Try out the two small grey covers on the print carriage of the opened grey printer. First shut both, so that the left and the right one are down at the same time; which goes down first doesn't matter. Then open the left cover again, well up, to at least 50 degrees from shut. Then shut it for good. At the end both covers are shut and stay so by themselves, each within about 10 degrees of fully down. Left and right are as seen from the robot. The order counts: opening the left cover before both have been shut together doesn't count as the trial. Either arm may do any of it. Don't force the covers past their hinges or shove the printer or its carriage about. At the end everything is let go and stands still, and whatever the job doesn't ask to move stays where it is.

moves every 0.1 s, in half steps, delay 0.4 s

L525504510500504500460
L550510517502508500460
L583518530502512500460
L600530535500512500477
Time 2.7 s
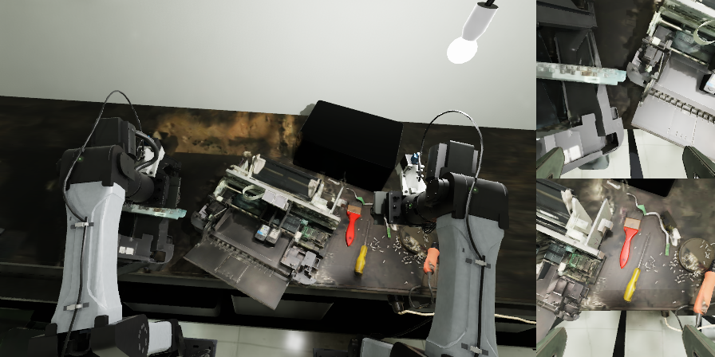C549 R575630340502589546600501493092 L440632349504590544600498495092

L608536538498510500488
L606542538498508500500
L604544540498508500500
L604546538498508502500
L604548538498508502500
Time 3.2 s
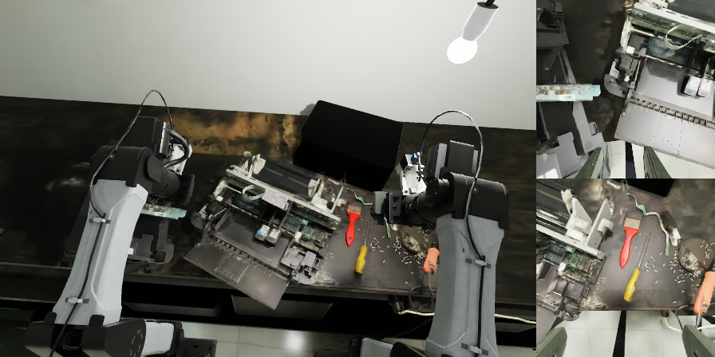C549 R575630340502589546600501493092 L456634355510588546598498481032

L602552536500508502500
L602552538500510502500
L602554536500512502500
L598554535500512502500
L594546537502510502500
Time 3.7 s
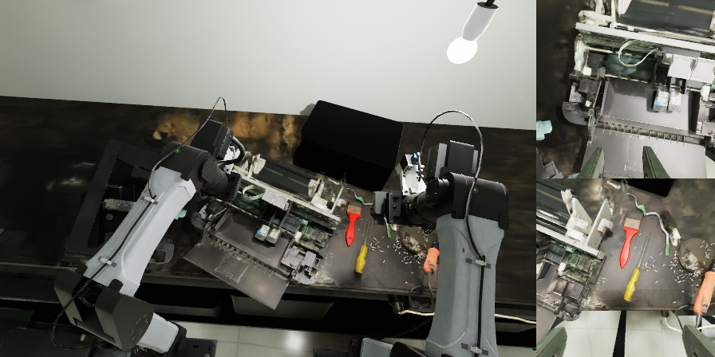C549 R575630340502589546600501493092 L480642363516588545595498469031

L579532533504508502500
L570518533506508499500
L553504527508506497500
L542496524510504497500
L526490518508502497500
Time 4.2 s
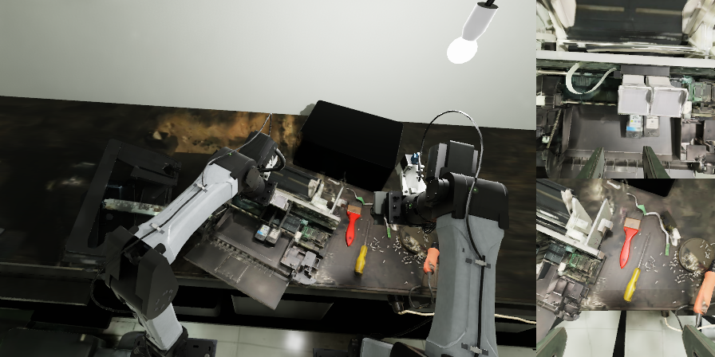C549 R575630340502589546600501493092 L502655369520589541591499458031

L517486514506500497500
L511484513506498497500
L509484511506498497500
L509486511506498497500
L509486511506498497500
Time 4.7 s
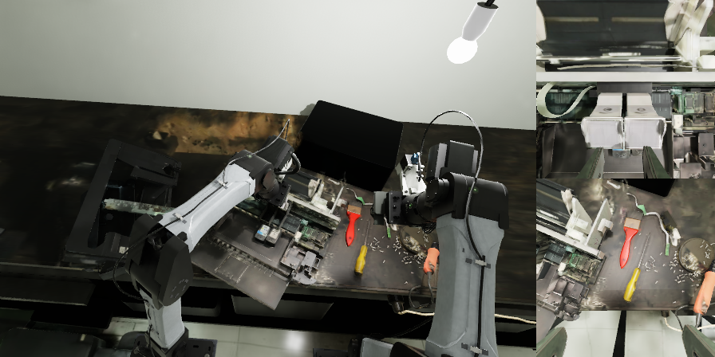C549 R575630340502589546600501493092 L510660372521589540589500454031

L507490509
L505494506
L502498502
hold
hold
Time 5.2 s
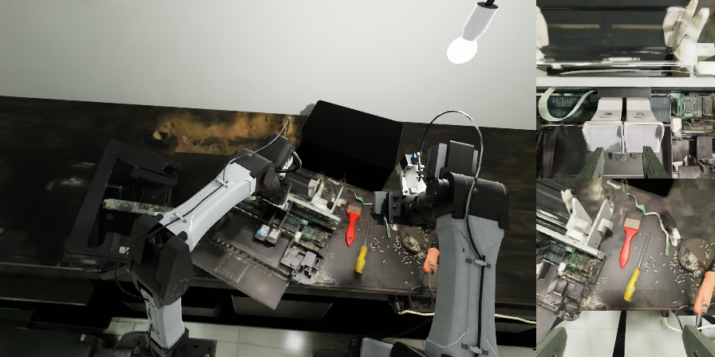C549 R575630340502589546600501493092 L510658373522588542589500454031

hold
L510504521
L520508544
L523524550
L516538545
L506544524
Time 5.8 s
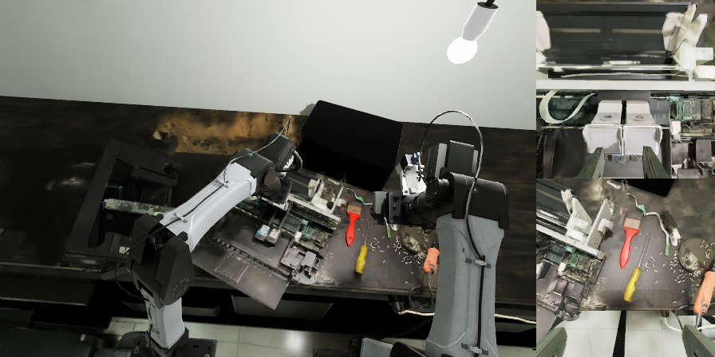C549 R575630340502589546600501493092 L511658374522587543589500455031

L499542508
L480542476
L463554445493502507500
L453548430494502505500
L453534430
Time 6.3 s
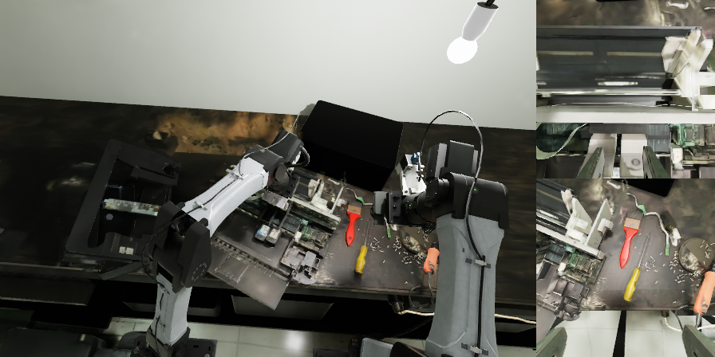C549 R575630340502589546600501493092 L517662383523586545589499455031

L460534442
L465544447
L474550460
L477552466494500505500
L481536472494500505500
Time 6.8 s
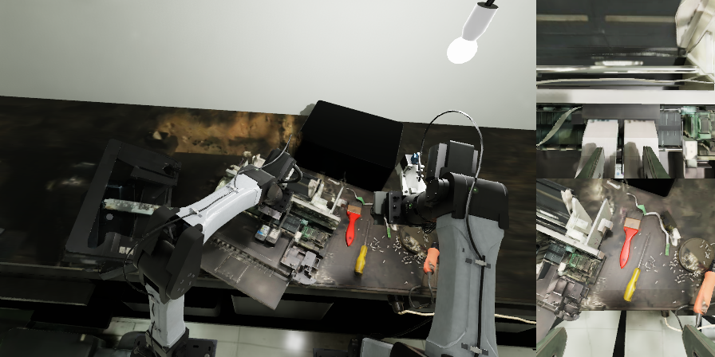C549 R575630340502589546600501493092 L512673376523587544589500455031

L484524477
L486514481
L486512481
L486512479
L486512479
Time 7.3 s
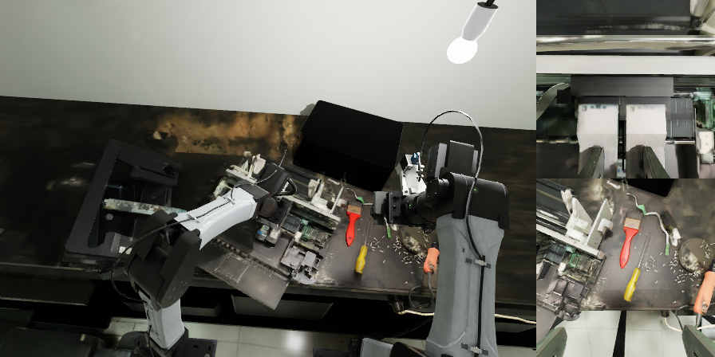C549 R575630340502589546600501493092 L510680372522587544589500455031

L475492472490502505500
L465466469483502508500
L448462465479502510500
L449460471482502506500
L462466486492502501500
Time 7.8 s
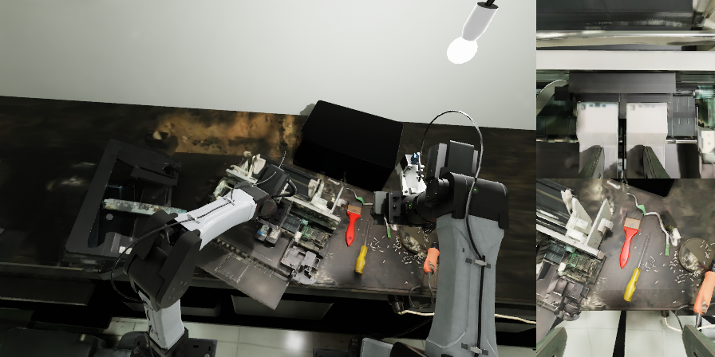C549 R575630339502589546600501493092 L509681371522587543589500455031

L473476493494504497500
L477490492494506497500
L475498490492506499500
L481508492492506499500
L487516489492506499500
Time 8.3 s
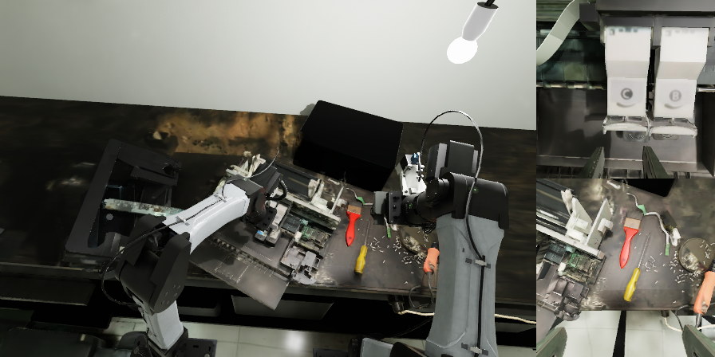C549 R575630339502589546600501493092 L499680363511595529590503456031

L489522491494504499500
L491520493494504499500
L496518498496504498500
L498518502496504496500
L498524502494504499500
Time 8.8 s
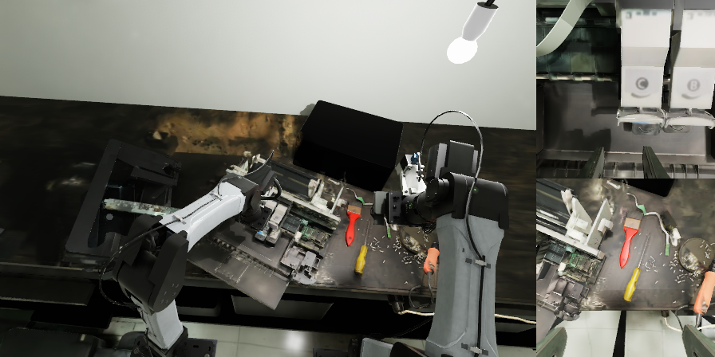C549 R575630339502589546600501493092 L495681362510596526590503456031

L498524504492504499500
L501524506492504499500
L501518506494504499500
L503510506496504498500
L503506506
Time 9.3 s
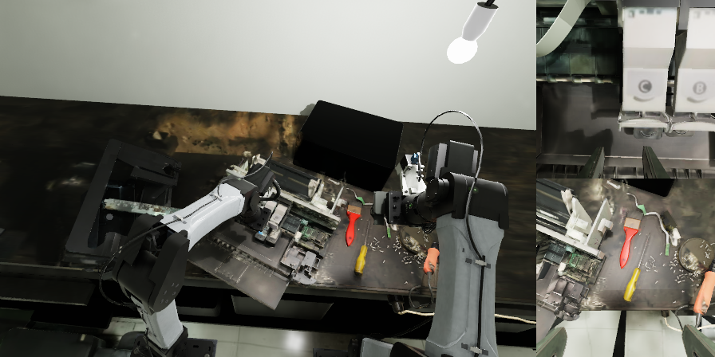C549 R575630339502589546600501493092 L495683363510596526590502456031

L503506506
L503506506
L503506506
L503504506
L505498506
L505494506
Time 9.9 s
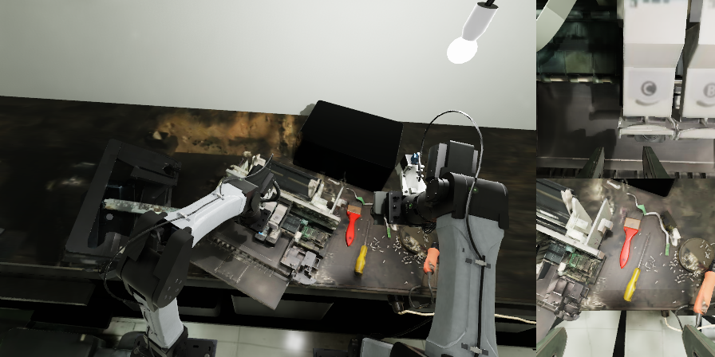C549 R575630339502589546600501493092 L495685363510597524590502456031

L505494506
L502496504
hold
hold
hold
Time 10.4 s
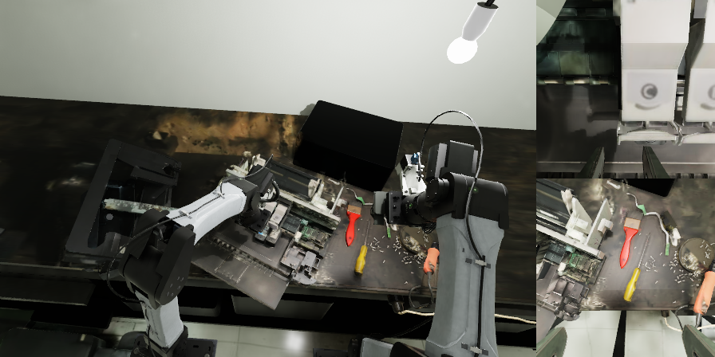C549 R575630339502589546600501493092 L495686363511597523589501454031

hold
L501502510
L504506520
L506506524
L508504521
L508492519
L508482521506498497500
L508476521510498495500
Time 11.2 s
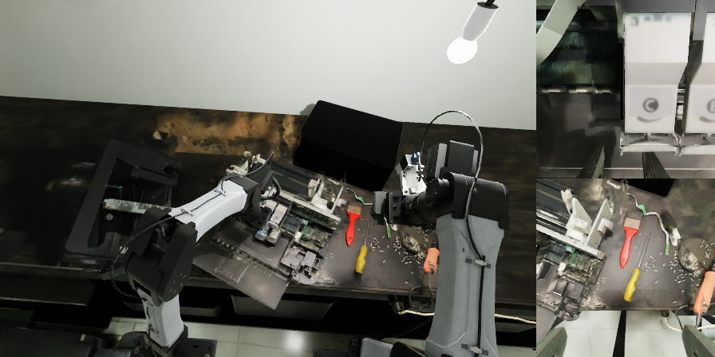C549 R575630339502589546600501493092 L496686365511597523589501454031

L508468519513498493500
L508460519517498490500
L508452519519498490500
L508444519521498488500
L508436521525498488500
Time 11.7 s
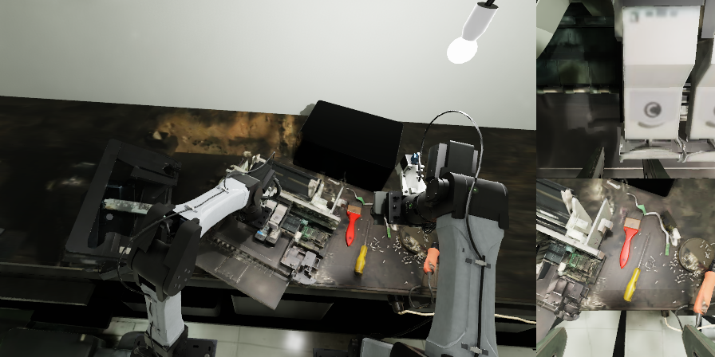C549 R575630339502589546600501493092 L496687365510598519588501453031

L510434521525496486500
L508438521525496488500
L508446521523496488500
L508452519521496490500
L508456519519496490500
L508452521521498490500
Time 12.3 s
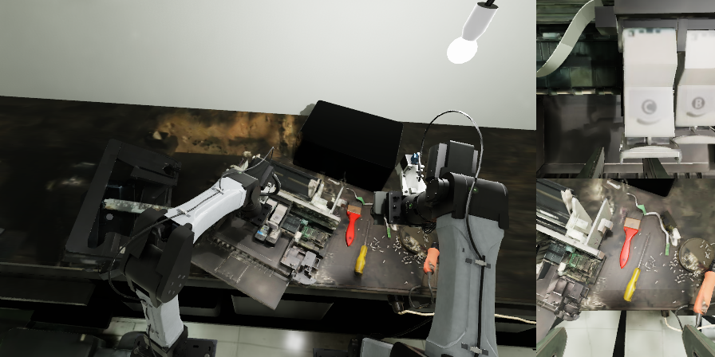C549 R575630339502589546600501493092 L496681366513596526588500453031

L510450525523498490500
L511448527523496488500
L513452529521496490500
L513458529519496490500
L513462529517498492500
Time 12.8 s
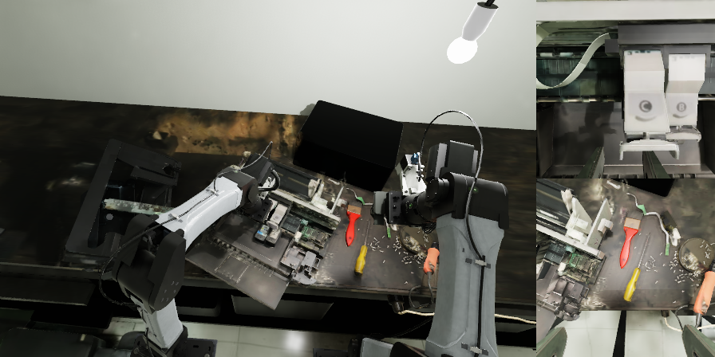C549 R575630339502589546600501493092 L497676368517593532588500453031

L513468529515498492500
L506482516508498497500
L498492504
L498496502
L496498502
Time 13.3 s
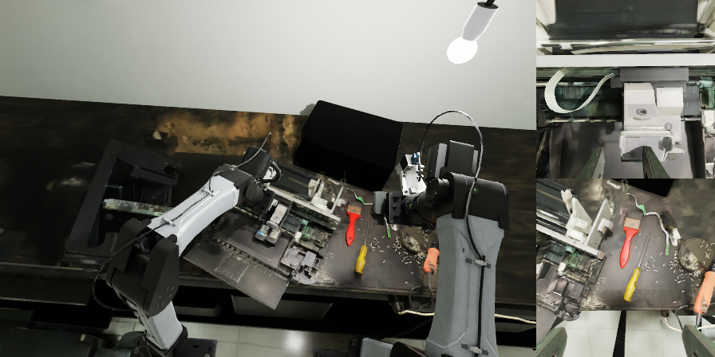C549 R575630339502589546600501493092 L501668374523587543588500453031

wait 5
L498480498
L496464496
L500456504500498500500
L505460512498498502500
L515476529496498502500
L520498540492498505500
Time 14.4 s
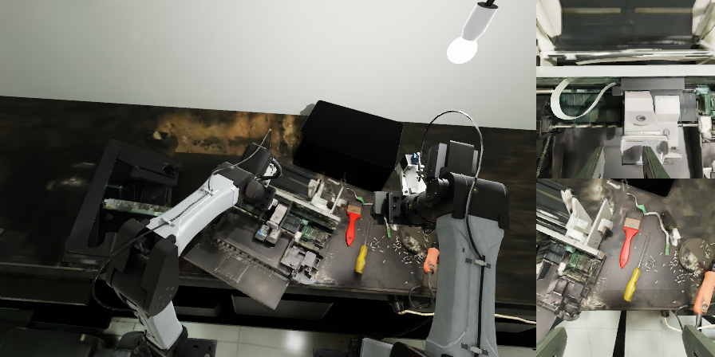C549 R575630339502589546600501493092 L501665375524586545588500453031

L518526538492498505500
L515542533494498503500
L500550504
L491552485
L476564456
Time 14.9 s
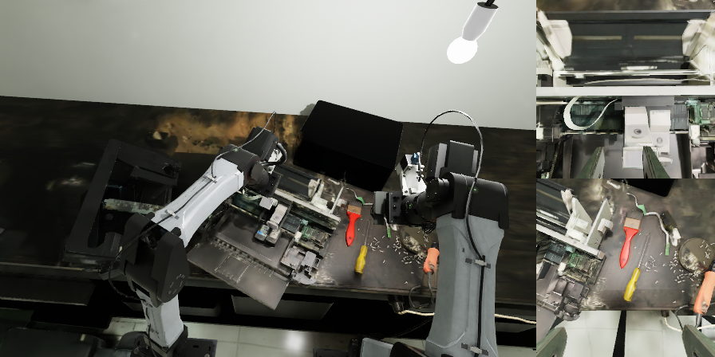C549 R575630339502589546600501493092 L504658380524586544589500453031

L466566437494500503500
L470550441
L473546448
L480546460
L485550467
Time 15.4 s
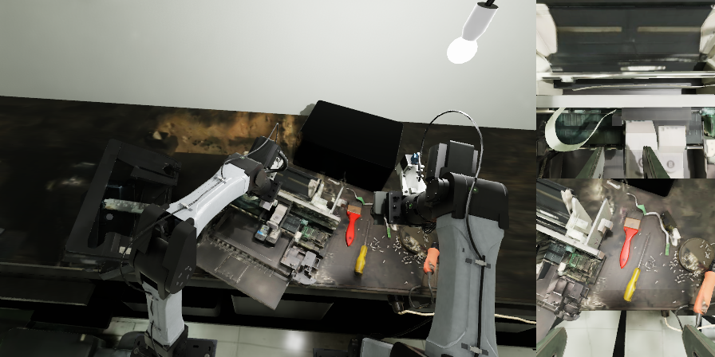C549 R575630339502589546600501493092 L504670381523587543589500454031

L487536473
L490524477
L492516479
L492512479
L492512479
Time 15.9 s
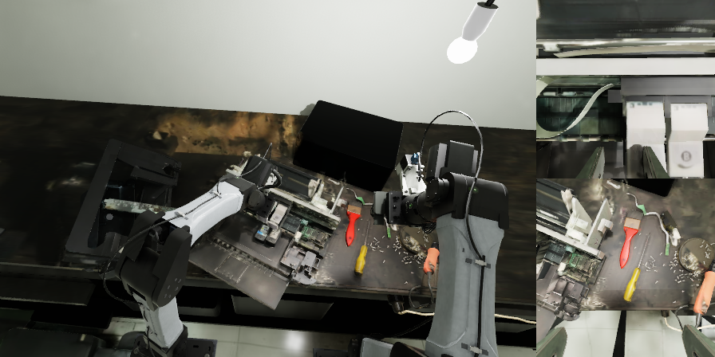C549 R575630339502589546600501493092 L502679376523587544589500454031

L492512479
L487488473
L485464469
L486428461
L495396464
L499372468510498495500
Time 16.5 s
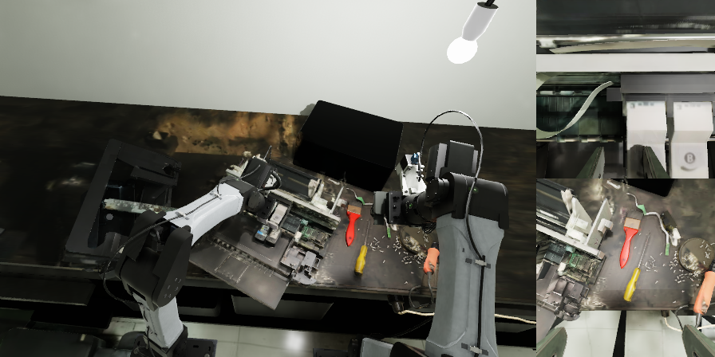C549 R575630339502589546600501493092 L501680376523587544589500454031

L499366468511498493500
L504408476510498495500
L507446487508500495500
L505478493
L503488494
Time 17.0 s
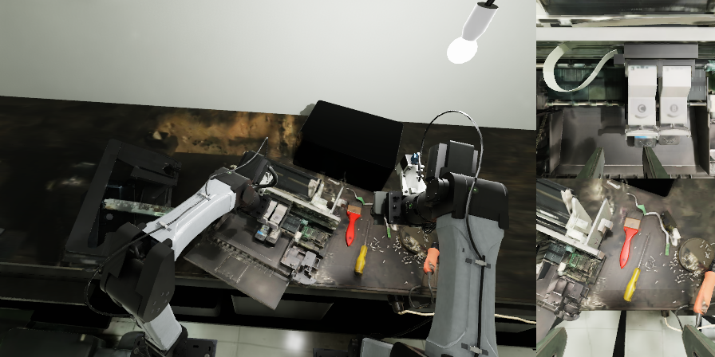C549 R575630339502589546600501493092 L497668368520590539589500454031

L505486493
L505486493
L506486495
L504486498
L502488500
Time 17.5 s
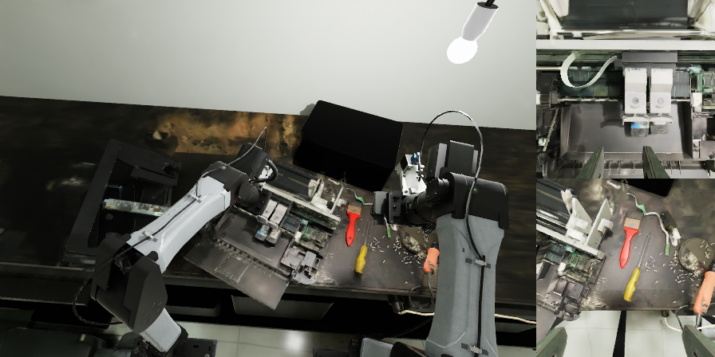C549 R575630339502589546600501493092 L497660366521588542589500455031

L500492500
L500494500
hold
hold
hold
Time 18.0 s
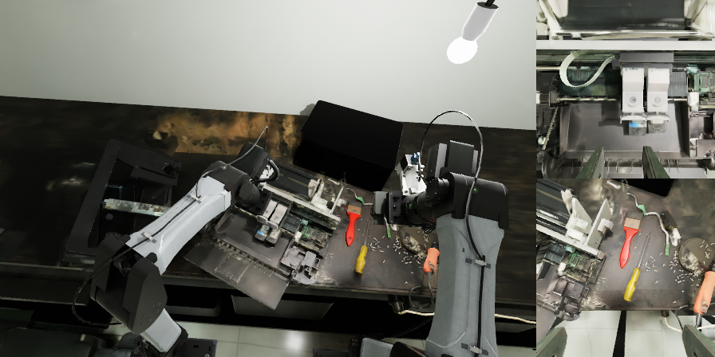C549 R575630339502589546600501493092 L498659366522588542589500455031

hold
hold
hold
hold
hold
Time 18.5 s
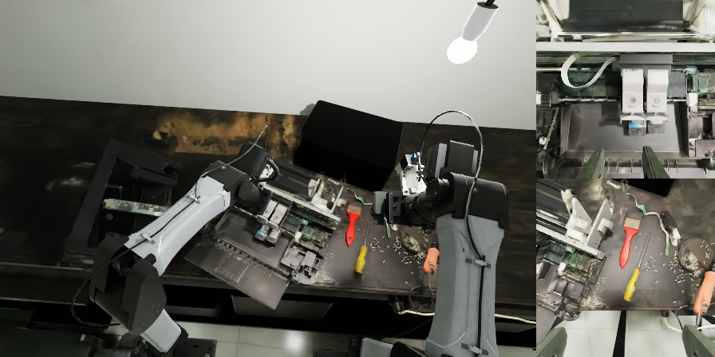C549 R575630339502589546600501493092 L498658366522588543589500455031

hold
hold
hold
hold
hold
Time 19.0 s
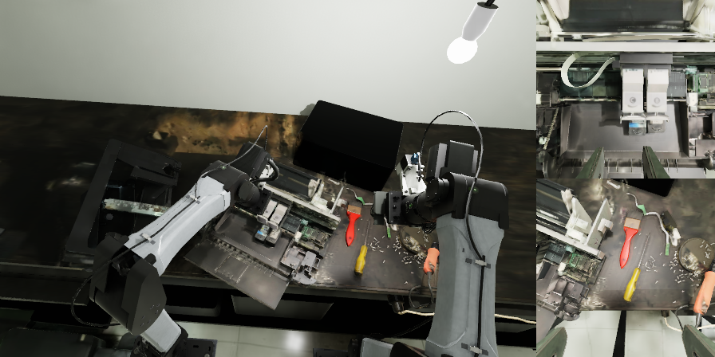C549 R575630339502589546600501493092 L498658366522588543589500455031

done
